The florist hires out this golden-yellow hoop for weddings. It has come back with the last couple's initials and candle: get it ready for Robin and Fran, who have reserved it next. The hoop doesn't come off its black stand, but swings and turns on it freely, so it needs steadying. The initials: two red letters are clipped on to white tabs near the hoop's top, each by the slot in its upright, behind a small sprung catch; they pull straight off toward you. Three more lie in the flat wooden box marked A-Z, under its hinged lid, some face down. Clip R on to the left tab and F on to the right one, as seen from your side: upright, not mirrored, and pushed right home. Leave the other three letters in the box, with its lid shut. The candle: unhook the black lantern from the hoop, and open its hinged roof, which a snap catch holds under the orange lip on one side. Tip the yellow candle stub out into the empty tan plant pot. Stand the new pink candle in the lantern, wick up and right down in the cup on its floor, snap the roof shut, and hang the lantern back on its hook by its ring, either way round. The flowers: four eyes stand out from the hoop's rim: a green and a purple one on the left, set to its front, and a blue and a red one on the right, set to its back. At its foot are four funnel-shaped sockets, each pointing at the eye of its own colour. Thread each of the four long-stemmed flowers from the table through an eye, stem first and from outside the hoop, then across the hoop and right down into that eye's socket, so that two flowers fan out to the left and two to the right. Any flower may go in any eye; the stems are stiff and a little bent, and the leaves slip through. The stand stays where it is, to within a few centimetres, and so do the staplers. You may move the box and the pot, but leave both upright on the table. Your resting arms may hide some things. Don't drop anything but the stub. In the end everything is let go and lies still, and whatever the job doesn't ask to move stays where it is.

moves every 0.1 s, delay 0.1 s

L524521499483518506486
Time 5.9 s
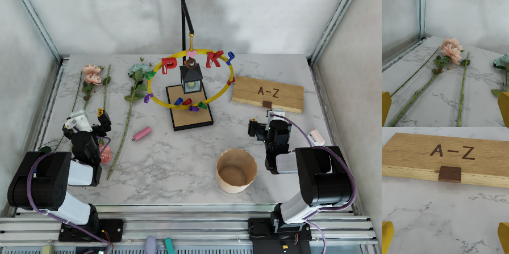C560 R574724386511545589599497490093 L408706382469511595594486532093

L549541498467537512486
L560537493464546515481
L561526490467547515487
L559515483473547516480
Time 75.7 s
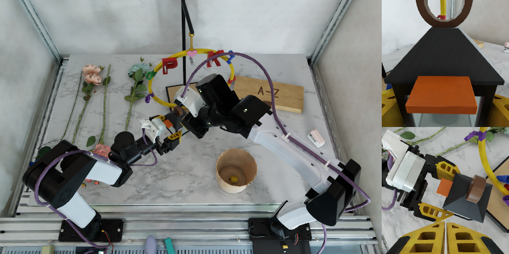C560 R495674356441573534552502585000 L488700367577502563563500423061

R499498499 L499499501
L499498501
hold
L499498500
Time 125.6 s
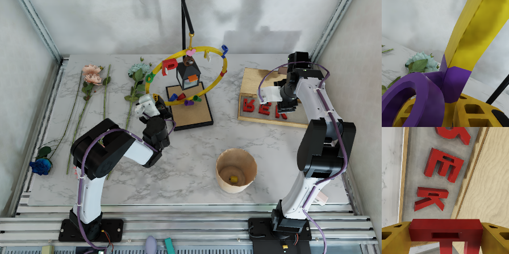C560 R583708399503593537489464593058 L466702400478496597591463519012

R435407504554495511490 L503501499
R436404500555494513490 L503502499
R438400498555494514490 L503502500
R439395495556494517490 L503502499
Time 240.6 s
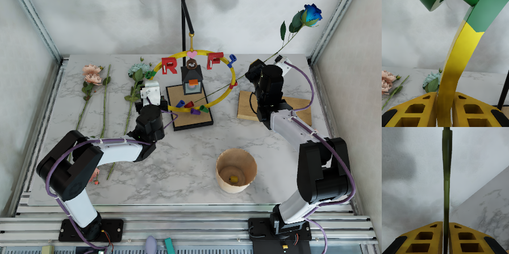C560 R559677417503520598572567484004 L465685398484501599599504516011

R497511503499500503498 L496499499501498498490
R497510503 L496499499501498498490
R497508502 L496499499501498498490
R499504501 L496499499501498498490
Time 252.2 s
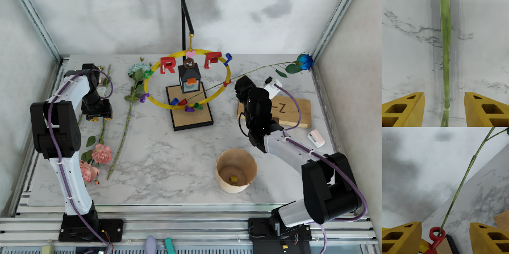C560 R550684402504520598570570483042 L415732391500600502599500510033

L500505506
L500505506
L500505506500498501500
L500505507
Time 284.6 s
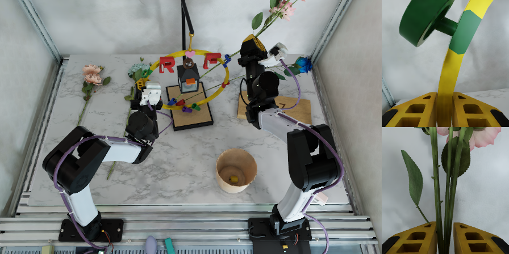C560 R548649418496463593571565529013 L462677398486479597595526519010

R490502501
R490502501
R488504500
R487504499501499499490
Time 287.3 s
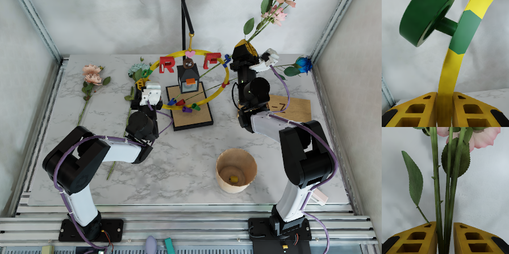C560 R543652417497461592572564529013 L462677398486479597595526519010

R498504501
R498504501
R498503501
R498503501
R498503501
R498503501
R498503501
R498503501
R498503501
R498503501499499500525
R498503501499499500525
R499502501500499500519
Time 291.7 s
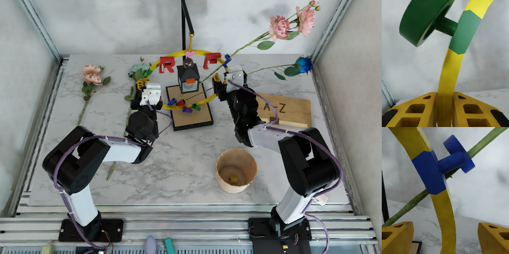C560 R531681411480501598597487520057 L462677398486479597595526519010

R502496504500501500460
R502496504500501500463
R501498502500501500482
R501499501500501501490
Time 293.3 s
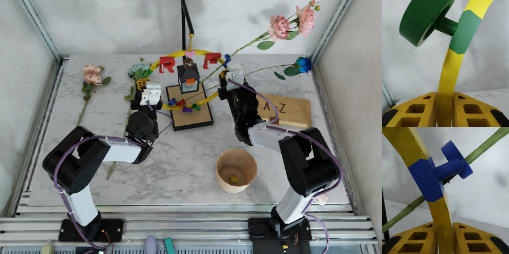C560 R531680411480501598597486520011 L462677398486479597595526519010

L500498500500500500523
R501499499 L500490500503500498500
R501499499 L500488500504500497500
R502498499 L500487500504500497500
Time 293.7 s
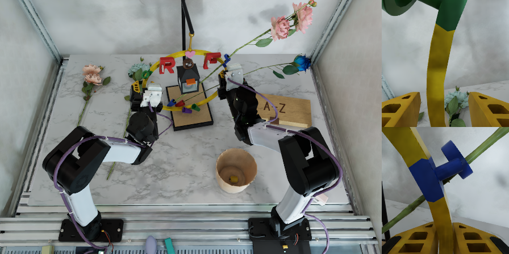C560 R531681412480502598597486520011 L462680398487483598594529518041

R502499499 L500488500504500497500
R501499499 L500488500504500497500
R501499500 L504496486501504499500
R501499499 L508505471497507502500
R501499499 L509521458489512506500
L511532452482516510500
R501499500 L492525465477513507500
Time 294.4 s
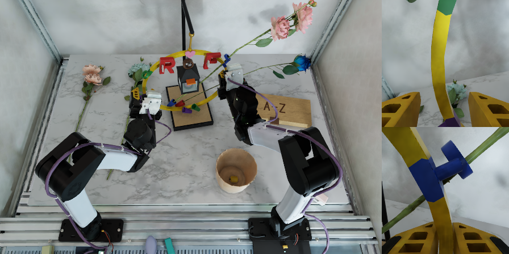C560 R531681412480502598597486520011 L462682392490486599594531514041

R502499500 L476518478475509504500
L467517493470505498500
L463527503465502495500
L468536516458502491500
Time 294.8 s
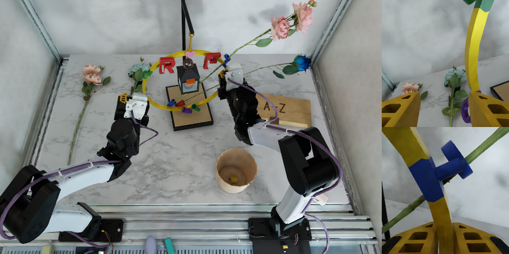C560 R531681412480502598597486520011 L452679384496504600595531503041

L471538521454501486500
L472542523452500482500
L475552523449500480500
L482567521447501482500
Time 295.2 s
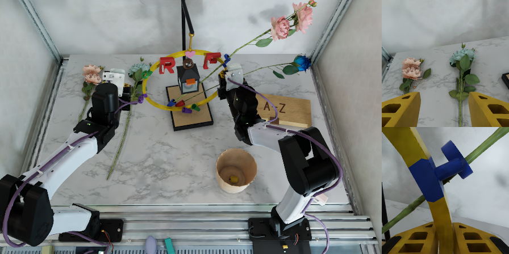C560 R531681412480502598597486520011 L438680396492537593598517501041

L489572518447501483500
L502575518451503487500
L511574518455504490500
L513555504468505493500
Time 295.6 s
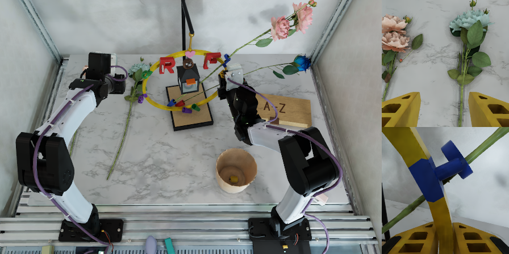C560 R531681412480502598597486520011 L432697411497574567600504500041

L510535488479504495500
L505516479487503497500
L504504486493502497500
L503502490495501498500
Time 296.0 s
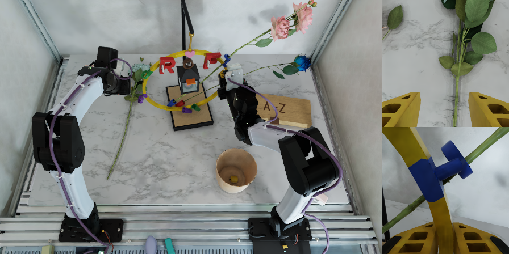C560 R531681412480502598597486520011 L434708412500585552600501498041

L503501492496501498500
L502500494497501498500
L502499496
L501498498
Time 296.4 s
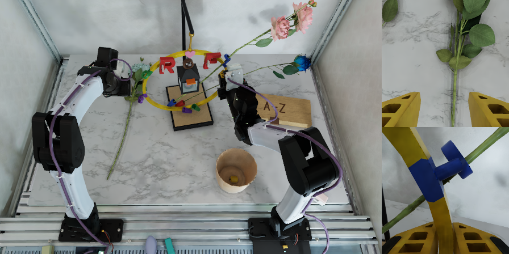C560 R531681412480502598597486520011 L435709410502587549600500497041

L500498499
L500498500
L499498501
L499498501
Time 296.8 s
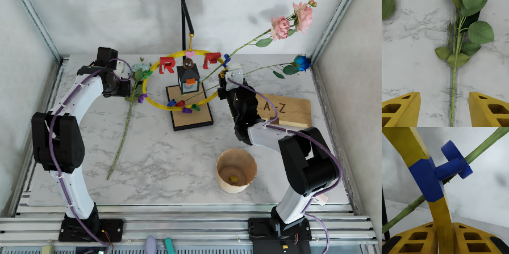C560 R531681412480502598597486520011 L435709410503588548600498496041

L499498501
hold
hold
L500498501
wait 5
L509518515496502501500
L519536531491504502500
L519555534488504503500
L514576520484503503500
L509566498484503503500
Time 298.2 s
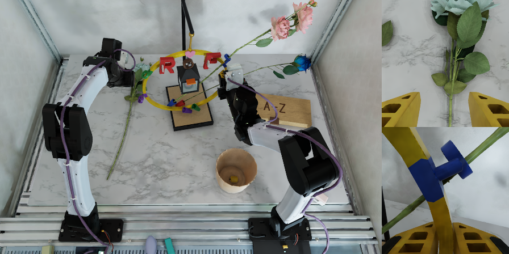C560 R531681412480502598597486520011 L437712422503588548600499496041

L506540493489502503500
L506519495494502502500
L506513497496502501500
L506517495495502502500
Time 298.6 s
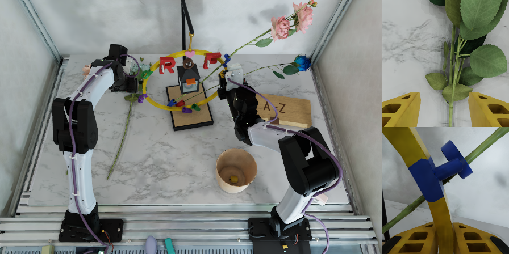C560 R531681412480502598597486520011 L438721422502591541600499495041

L505519493494502502500
L504519494495502502500
L502516495496501501500
L500510497
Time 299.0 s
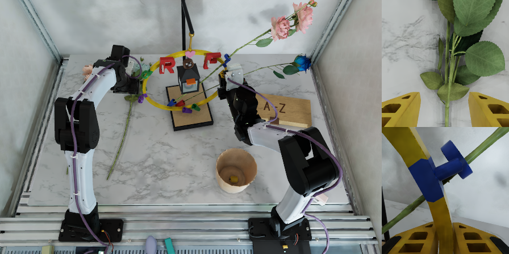C560 R531681412480502598597486520011 L439723421503592539600500494041

L499506498
L498504498
L499504498
L499504498
L499504498
L499504498
L499503499
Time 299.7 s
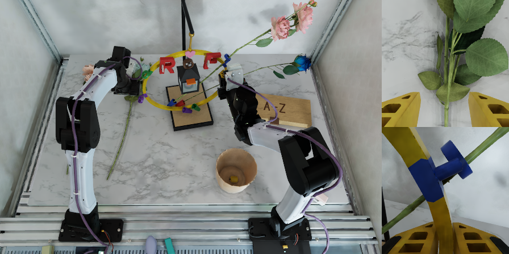C560 R531681412480502598597486520011 L439725421503592538600500494041

hold
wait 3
L500503501500501501500
L501506502499502501500
L501506503
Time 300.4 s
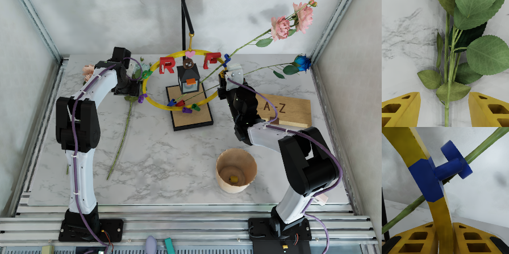C560 R531681412480501598597486520011 L439726420502593537600500493041

L502506504499502500496
L502503506500503500500
L502499507
L503497509502503500500
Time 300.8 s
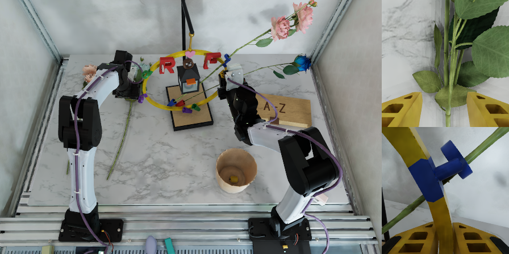C560 R531681412480501598597486520011 L439731419502594533600501491038

L504495510503503499500
L504494511503502499500
L504495511503502499495
L504495512503502498495
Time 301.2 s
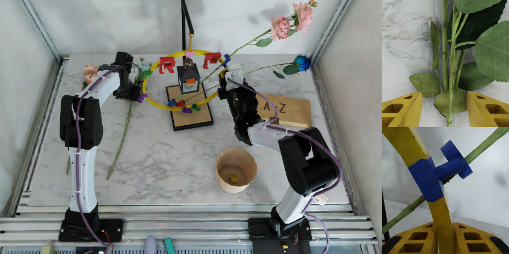C560 R531681412480501598597486520011 L439733419501595532599502489038

L504495511503502498500
L505495512503502498500
L506495512503502498500
L505494512503502498500
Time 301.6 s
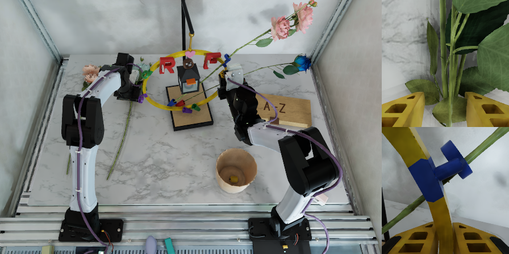C560 R531681412481501598597486520011 L439736420501595531599502488034

L505495511503501498500
L504496511503501498500
L505495511503501498500
L504498511502501498500
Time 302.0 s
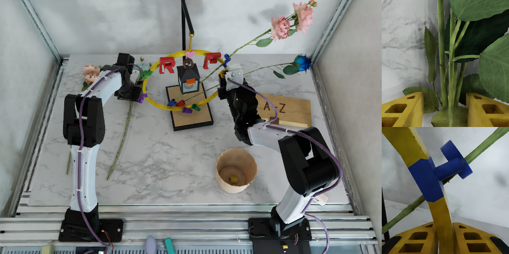C560 R531681412481501598597486520011 L440737421501595531599503487033

L505500511
L504501509
L500500500500500500500
L500500500
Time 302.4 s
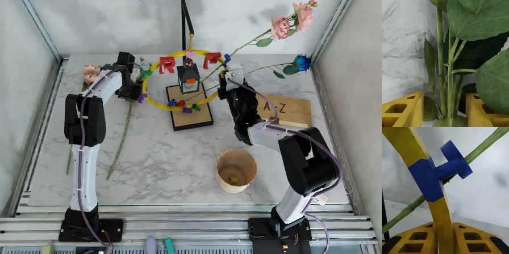C560 R531681412481501598597486519011 L440737423502595532599503487033

hold
hold
L500500500500500500467
L500500500500500500467
L500500500500500500488
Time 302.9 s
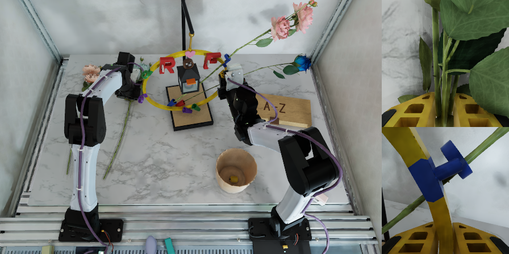C560 R531681412481501598597486519011 L440737423502595532599502487011

L500500500500500500490
L500500500500500500490
L500500500500500500490
L499492493497500500490
L498484487494500501490
L499467494497500500490
L501451503501500500490
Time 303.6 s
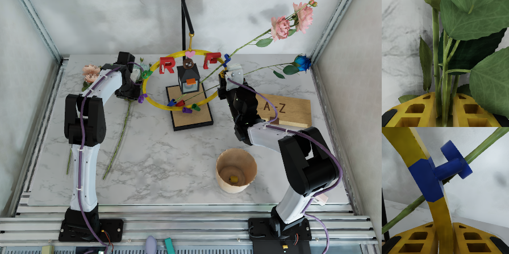C560 R531681412481501598597486519011 L440737423502595531599503487011

L501457507504500499490
L501470505504500499490
L500485498
L501486498
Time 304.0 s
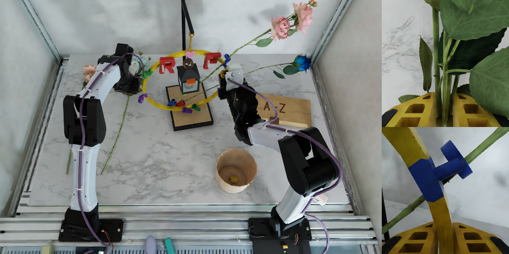C560 R531681412481501598597486519011 L440728423502595531599503487011

L501486500
L500486501
L500486502
L501486502
